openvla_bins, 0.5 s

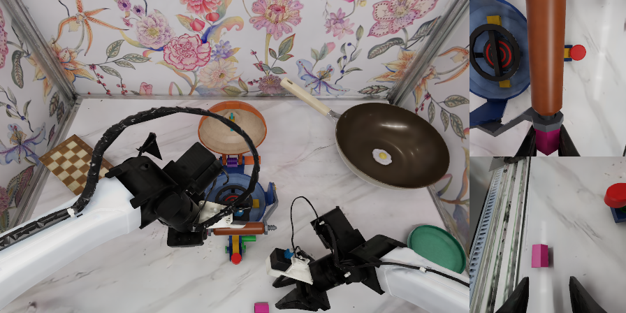R 98 293 592, -73 56 39, -1 -58 82, 43. L -73 152 584, 19 47 86, 2 87 -49, 22. Camera 696, 1 -58 -81

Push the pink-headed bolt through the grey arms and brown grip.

127 127 128 128 127 129 118 128 128 128 128 128 128 0
